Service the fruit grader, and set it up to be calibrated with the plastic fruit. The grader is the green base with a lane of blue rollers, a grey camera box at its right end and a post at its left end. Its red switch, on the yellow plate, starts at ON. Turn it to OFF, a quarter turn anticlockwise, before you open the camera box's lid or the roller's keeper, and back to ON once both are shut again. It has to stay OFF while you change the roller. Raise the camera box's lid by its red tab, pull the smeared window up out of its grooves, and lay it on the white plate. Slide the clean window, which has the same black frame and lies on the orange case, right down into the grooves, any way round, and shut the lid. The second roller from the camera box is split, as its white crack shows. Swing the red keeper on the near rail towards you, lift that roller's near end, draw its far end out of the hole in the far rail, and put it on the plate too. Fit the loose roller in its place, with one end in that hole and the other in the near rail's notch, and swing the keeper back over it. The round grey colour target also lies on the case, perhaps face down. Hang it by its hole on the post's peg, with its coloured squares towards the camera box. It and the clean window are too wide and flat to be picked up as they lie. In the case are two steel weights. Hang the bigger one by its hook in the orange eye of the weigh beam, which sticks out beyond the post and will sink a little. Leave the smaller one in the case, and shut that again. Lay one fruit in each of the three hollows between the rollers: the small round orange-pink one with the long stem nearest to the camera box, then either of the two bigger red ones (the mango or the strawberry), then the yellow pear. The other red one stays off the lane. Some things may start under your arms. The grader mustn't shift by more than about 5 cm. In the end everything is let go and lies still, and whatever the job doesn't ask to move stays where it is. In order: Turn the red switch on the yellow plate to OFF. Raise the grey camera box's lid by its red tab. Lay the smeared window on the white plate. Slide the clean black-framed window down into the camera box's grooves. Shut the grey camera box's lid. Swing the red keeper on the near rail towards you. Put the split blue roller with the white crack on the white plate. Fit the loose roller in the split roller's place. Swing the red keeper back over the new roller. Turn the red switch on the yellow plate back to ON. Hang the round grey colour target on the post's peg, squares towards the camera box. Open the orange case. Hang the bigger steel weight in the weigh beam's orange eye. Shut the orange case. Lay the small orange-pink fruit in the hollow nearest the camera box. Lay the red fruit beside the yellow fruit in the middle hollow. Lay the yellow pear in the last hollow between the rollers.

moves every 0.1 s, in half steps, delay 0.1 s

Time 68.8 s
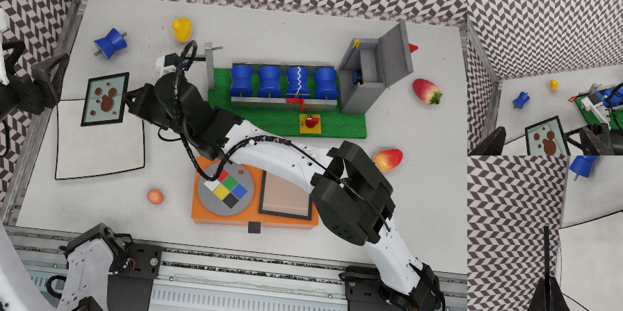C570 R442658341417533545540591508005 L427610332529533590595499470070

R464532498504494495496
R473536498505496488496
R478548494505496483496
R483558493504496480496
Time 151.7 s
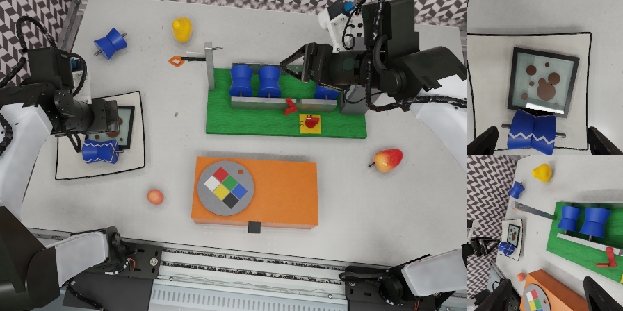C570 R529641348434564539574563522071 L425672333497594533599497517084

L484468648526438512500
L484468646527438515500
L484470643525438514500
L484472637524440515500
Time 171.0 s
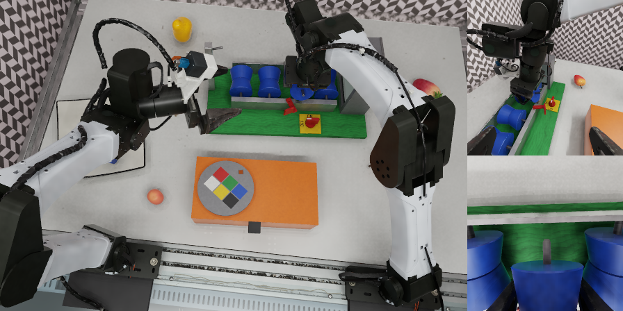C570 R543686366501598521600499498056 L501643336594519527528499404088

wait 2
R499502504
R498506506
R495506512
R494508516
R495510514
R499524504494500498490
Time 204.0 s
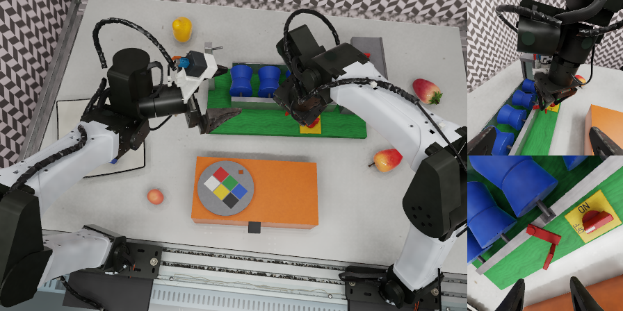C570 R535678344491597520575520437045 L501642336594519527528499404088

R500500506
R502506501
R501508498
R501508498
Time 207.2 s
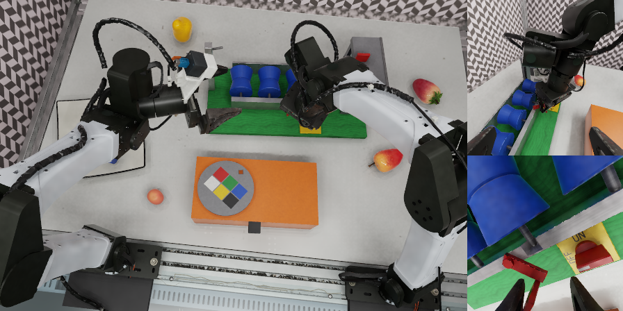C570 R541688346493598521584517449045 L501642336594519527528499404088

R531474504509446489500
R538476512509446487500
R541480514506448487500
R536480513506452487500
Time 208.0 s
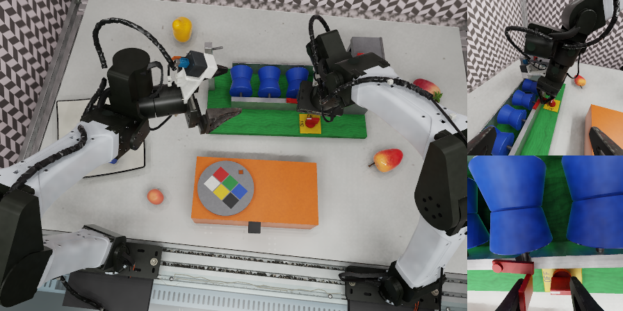C570 R547687351491596525599511492045 L501642336594519527528499404088

R516488503498488496500
R514490499497496497500
R513490498
R514490496
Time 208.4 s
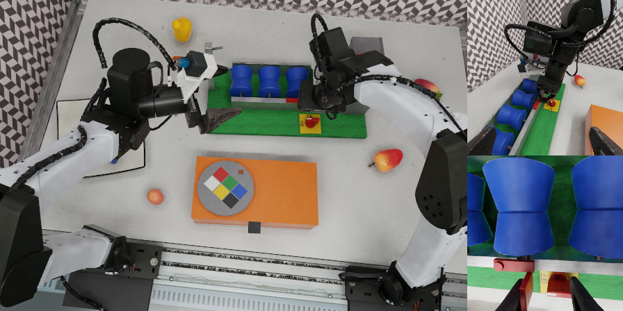C570 R547686352489596525599511500045 L501642336594519527528499404088

R514490496
R501486490494502495500
R489482482492502493500
R484460491497502495500
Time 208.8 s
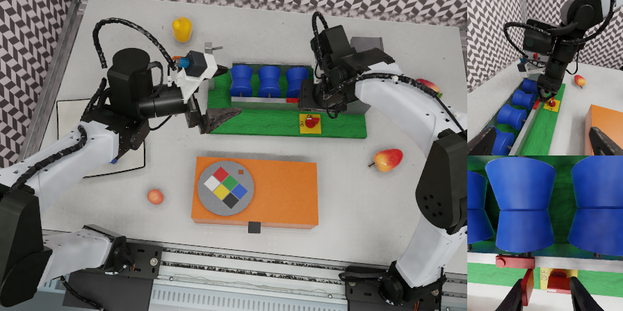C570 R548685351489597524599511500045 L501642336594519527528499404088

R480442498501500498500
R482454503
R481476497
R482496490
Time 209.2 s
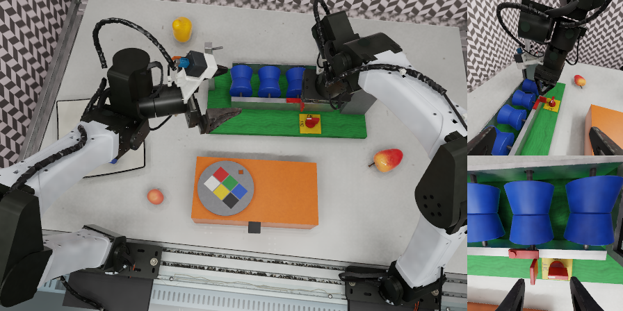C570 R548677353492597524600509500045 L501642336594519527528499404088

R481500491
R480498496
R479498497
R481496497
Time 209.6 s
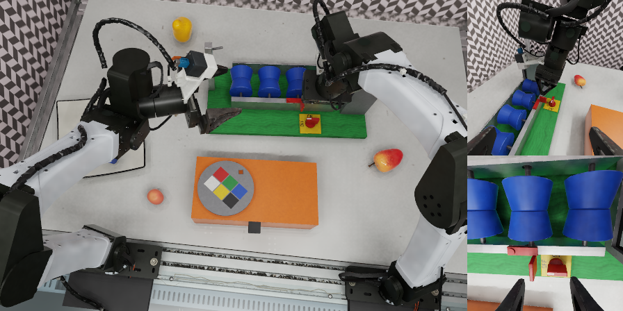C570 R548677351492597523600508500045 L501642336594519527528499404088

R486498501
R493498502
R496498505
R496498505
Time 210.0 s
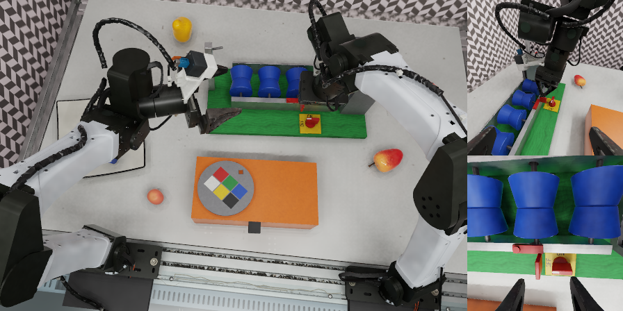C570 R546677351492597523600508499045 L501642336594519527528499404088

R496498502
hold
hold
hold
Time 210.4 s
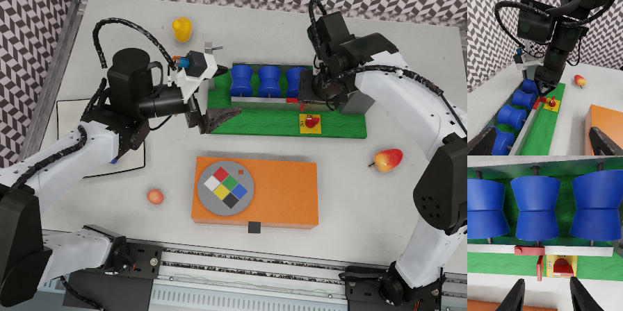C570 R546677352491597524600509499045 L501642336594519527528499404088

hold
hold
hold
hold
R502494494503470497500 L500528476496506520472
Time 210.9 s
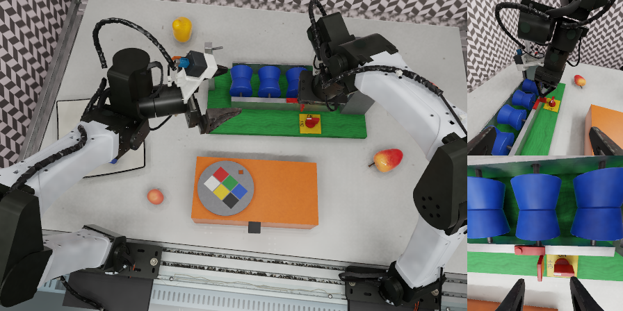C570 R546678351491597523600510499045 L501642336594519527528499404088

R504492490507440495500 L501554450491514540472
R508488485508418494500 L501558435491518553485
R506480484510408495500 L502546425495520557500
R509478487511406496500 L499546422498522560500
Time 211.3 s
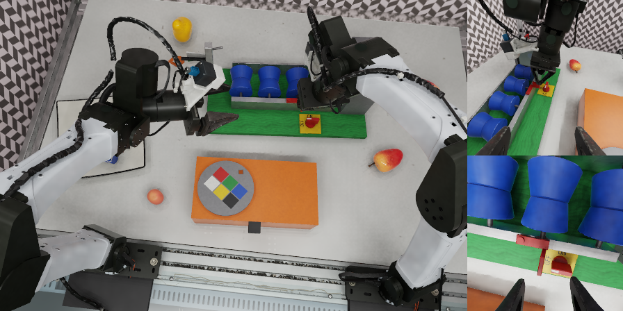C570 R545678349487597521597507524045 L501648331591535521523499403061

R510480482511404496500 L495552421497522561500
R510488477510404495500 L492556421496520563500
R508492475508402494500 L489554421496520563500
R508500473508402494477 L486552422496520563500
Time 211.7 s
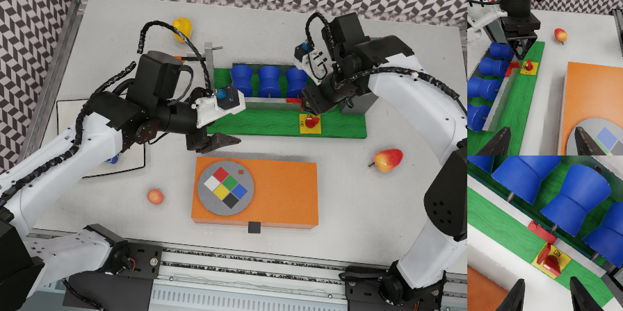C570 R546676348480596520578504563045 L503654320580559510511503401060

R509504471507402495477 L485548426496520563500
R509512471507404495487 L484550427496518563500
R511522470505404494500 L482554429494518564500
R512536468500414494500 L482556429494518564500
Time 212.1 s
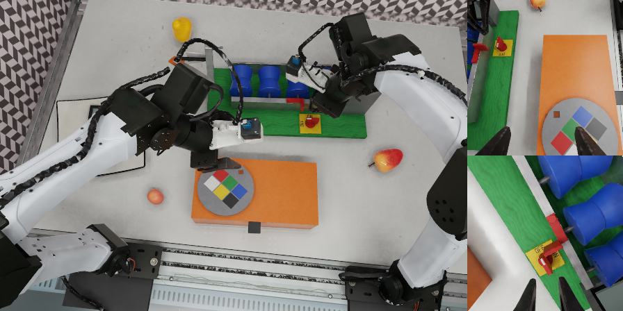C570 R546676345474595515543497590022 L504659309562578501498504400060

R513548467497424495500 L483552432496518563500
R511544470493448496500 L487544438497518556500
R510540474490466496500 L491538444498516548500
R505530483489482498500 L486524464498508533500
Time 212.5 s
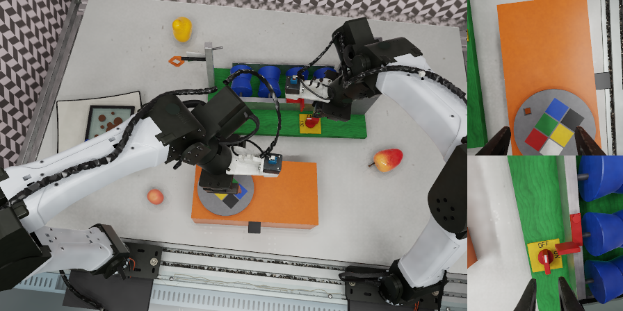C570 R547679342473596510512493599022 L506666298539592494484500401060

R503524484487488499500 L482514481499502523500
R503524484487494499500 L480506493498496514500
R505522486487496499500 L484502497498496511500
R505516488490498499500 L487502497498496509500
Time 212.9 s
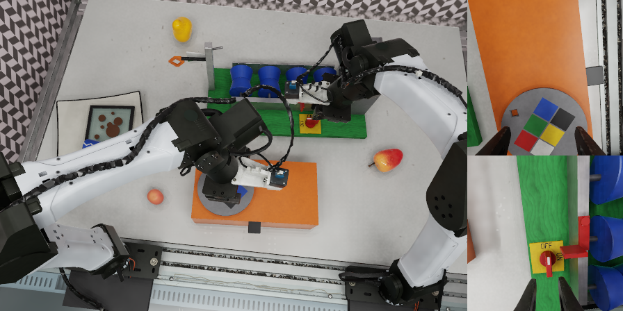C570 R547681341473596508506494600021 L505668295531595493480499402060

R505508491493498499500 L488500495496498507500
R501502496 L491502495498498506500
L493502496
R499496502 L497502497
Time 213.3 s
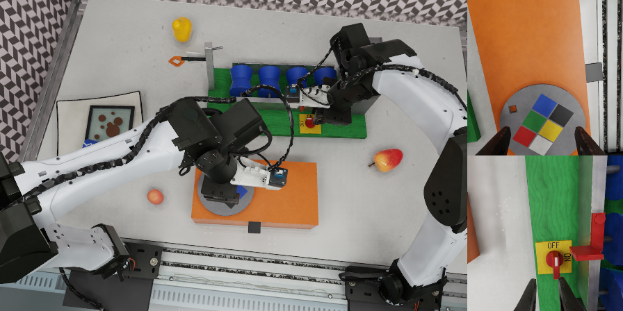C570 R548683340473596503505498600021 L504668295528596493482498402060

R497496503
hold
hold
hold
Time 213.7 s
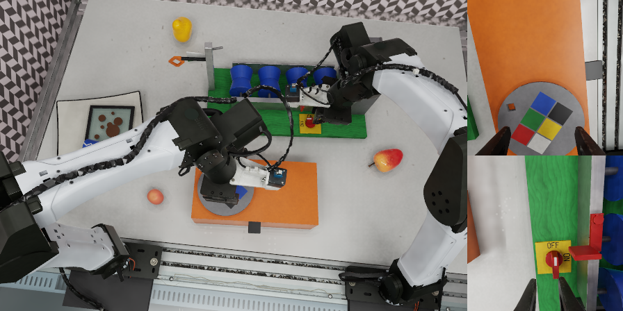C570 R548682340473596503505498600021 L503668295527596492482497402060

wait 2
R501520511502500501500
R503540521503500503500
R507560522
R513570519499500502500
R511552509
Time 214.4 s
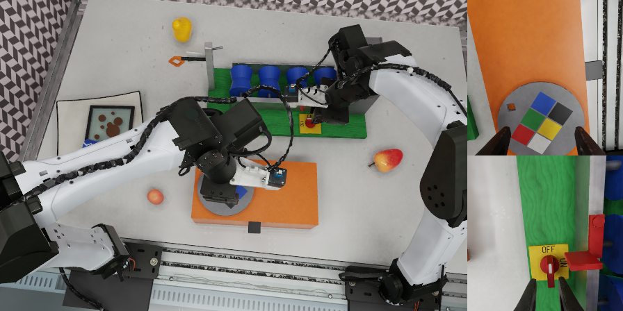C570 R548687342472596503506498600021 L503668295527596492482497402060

R505528507
R500510503
R502506501
R501506498
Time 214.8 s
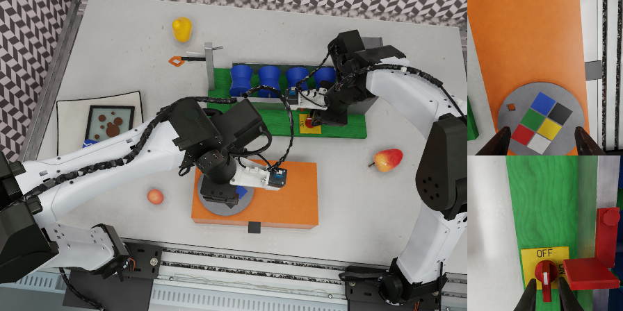C570 R549692343473596502506500600021 L503668295527596492482497402060

R501506498
R503504497502500501479
R503502500502500501479
R502498501502500501493
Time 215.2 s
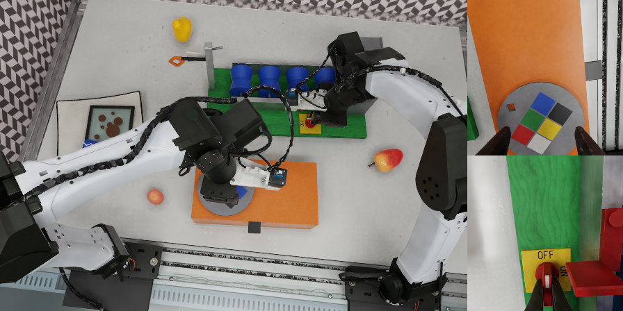C570 R549692343472596502505499600008 L504668295527596492482497402060

R502498501503500500493
R502498501503500500493
R500498506502532501493
R498498511502562501493
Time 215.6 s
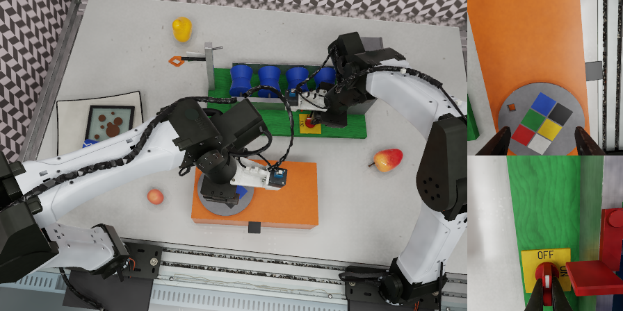C570 R549692343472596503506499600008 L504668295527596493482497402060

R499498510499588502493
R501498508499600502493
R502498507497608500493
R503498505497612500493
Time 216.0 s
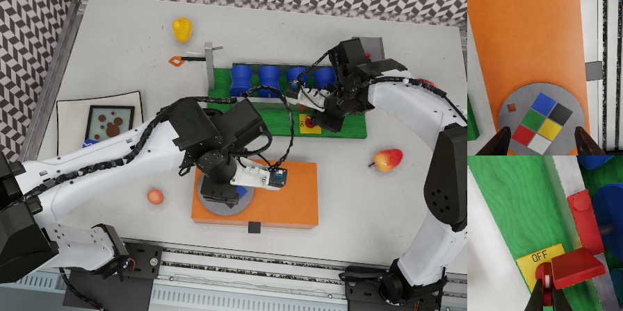C570 R549692343473595513541499591008 L504668295527596493482497402060

R506498505496614502493
R509498502494616500493
R510500501494618500493
R510500498494618500493
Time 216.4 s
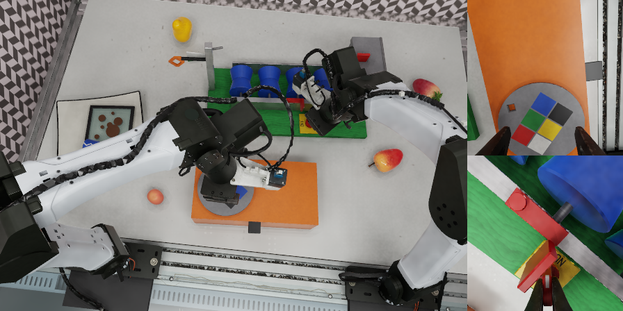C570 R549692344482596523579500561008 L504668295527596493482497402060

R508500497497614500493
R507500495497612500493
R504498498499594502493
R500498500499580502493
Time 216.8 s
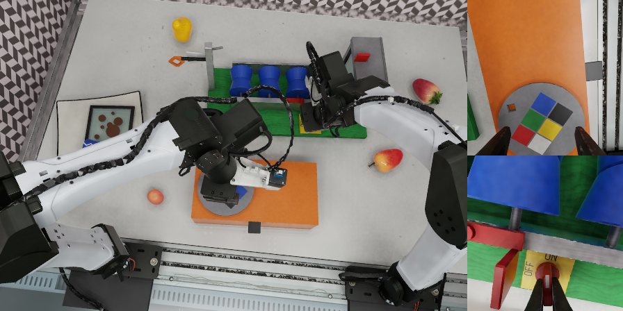C570 R550692344495596528599500516008 L504668295527596493482497402060

R501498498497556500493
R501498498497538500493
R500498500497526500493
R498498499496524502493
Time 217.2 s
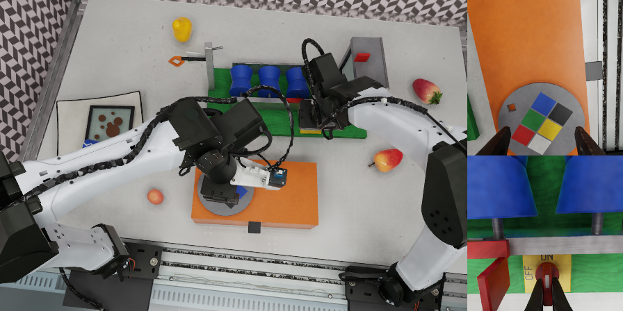C570 R551692344500596529600500498008 L504668295527596493482497402060

R498498499496524502493
R498498499496524502493
R498498499499524502493
R498498499499524504493
R501498498499518504514
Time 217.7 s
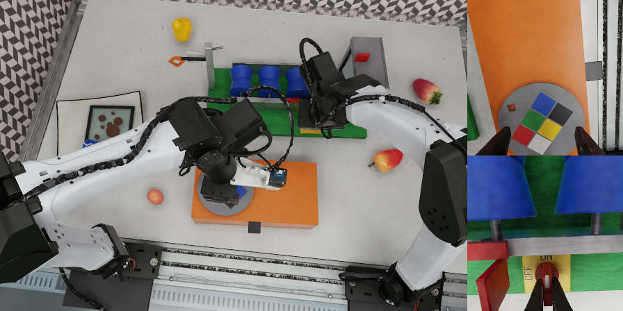C570 R551692344502596528600498497008 L504668295527596493482497402060

R503498500499512504514
R504498501500504503511
R501498508504492501500
R498496511506488500500
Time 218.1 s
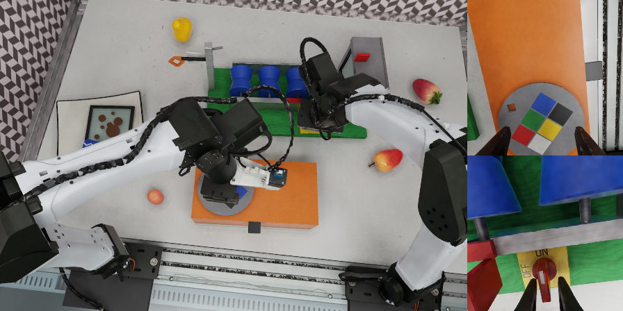C570 R551693343504597525599500485021 L504668295527596493482498402060

R498496511506486500500
R498496511507484498500
R499496513507484498500
R498496511507484498500
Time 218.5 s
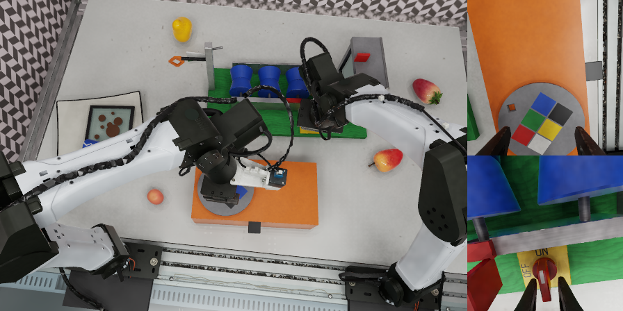C570 R551693343503597525599501485021 L504668295527596493482498402060

R499496510506486500500
R499498507504488498500
R500498503503492500500
hold
